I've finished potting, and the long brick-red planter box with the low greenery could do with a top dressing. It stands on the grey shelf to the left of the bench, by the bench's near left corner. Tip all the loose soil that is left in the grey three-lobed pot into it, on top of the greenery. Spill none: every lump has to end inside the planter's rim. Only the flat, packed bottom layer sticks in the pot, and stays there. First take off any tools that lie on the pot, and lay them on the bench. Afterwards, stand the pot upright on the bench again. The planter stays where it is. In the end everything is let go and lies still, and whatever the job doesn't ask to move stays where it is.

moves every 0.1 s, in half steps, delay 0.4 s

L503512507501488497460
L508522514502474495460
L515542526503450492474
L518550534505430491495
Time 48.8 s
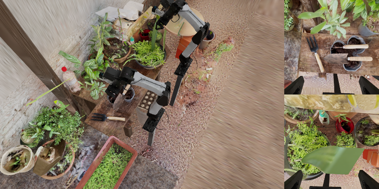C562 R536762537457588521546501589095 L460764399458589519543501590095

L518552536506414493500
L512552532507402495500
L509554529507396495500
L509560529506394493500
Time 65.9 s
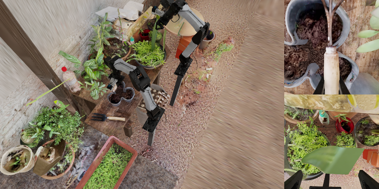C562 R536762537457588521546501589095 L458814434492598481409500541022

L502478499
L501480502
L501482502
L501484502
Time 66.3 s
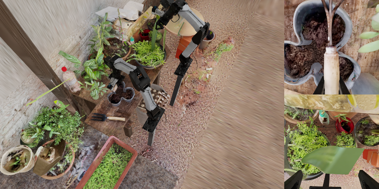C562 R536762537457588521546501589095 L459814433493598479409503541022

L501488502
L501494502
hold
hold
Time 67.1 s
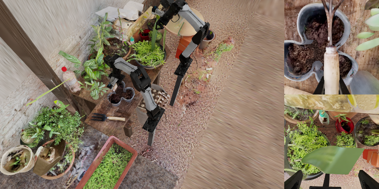C562 R536762537457588521546501589095 L460811433492598480409501541022

L544506515499562503490
L551508521498576505490
L548506524498580507490
L539506523499582509490
L537508524499582509490
L537510524499582509490
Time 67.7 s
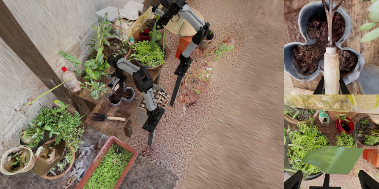C562 R536762537457588521546501589095 L467810433489598483421502561022

L538510526499584509490
L538508526500584511490
L539508528500584511490
L540508530500584511490
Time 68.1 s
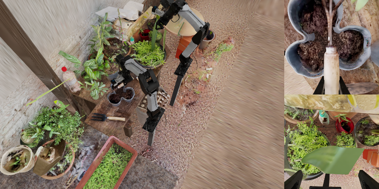C562 R536762537457588521546501589095 L475810435482598489450500587022

L540508532500584511490
L542510531499584509490
L545510532501584508490
L547514533503584507490
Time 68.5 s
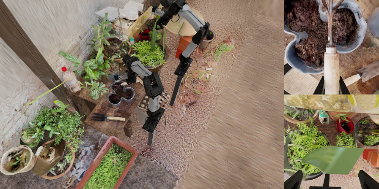C562 R536762537457588521546501589095 L483810437477597497488500599022

L548518535503584507490
L544544536502580506490
L539570539504574505490
L520602535504554505490
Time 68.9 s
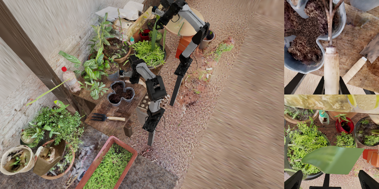C562 R536762537457588521546501589095 L490810439476597506527501596022

L502618538509534505490
L485606544510520505490
L476590548512512504490
L477560550515508505490
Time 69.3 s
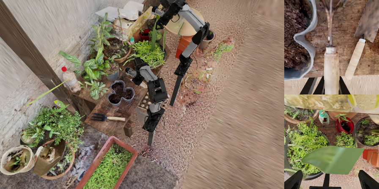C562 R536762537457588521546501589095 L497818440479597511558503581022

L476546542513506506490
L484532530510504505490
L490526519508504503490
L494522513505504502521
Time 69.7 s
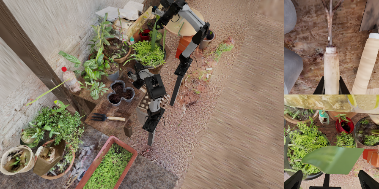C562 R536762537457588521546501589095 L496832443480597513564503577022

L497520510503504501521
L497520508503502501518
L498520507
L500518504
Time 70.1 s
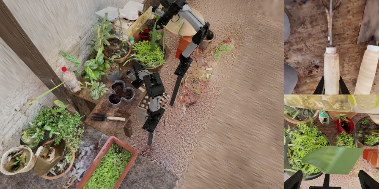C562 R536762537457588521546501589095 L494834445479596516564502577024

L501512502
L499506503
hold
hold
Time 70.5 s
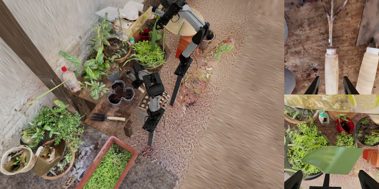C562 R536762537457588521546501589095 L494836446478596517565501576042

hold
hold
hold
hold
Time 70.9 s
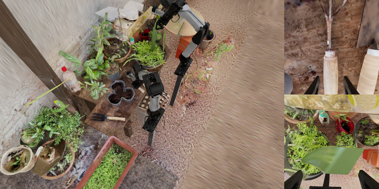C562 R536762537457588521546501589095 L494836447478596518565501576042

hold
L501474497
L502448499
L499398498
L493348505505500502500
L465348475514490508491
L444374434515482511491
L422436389516472513494
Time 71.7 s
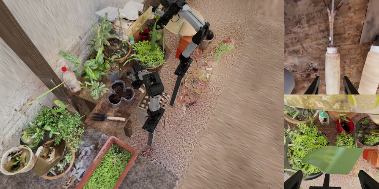C562 R536762537457588521546501589095 L494833446479597515565502576042

L413472382518472514500
L407494384522472517500
L398490405528476523500
L391480418535478529500
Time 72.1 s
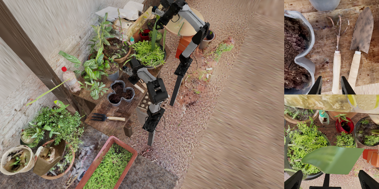C562 R536762537457588521546501589095 L484812440471593524556497583034

L384472423537478533500
L386480435535484534500
L390488444532488533500
L414494473524498529500
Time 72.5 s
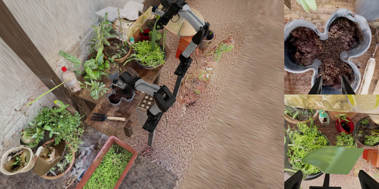C562 R536762537457588521546501589095 L469815416461589522536492593033

L435498493518504523500
L458484512512508521500
L470476516509508518500
L477474513508506516500
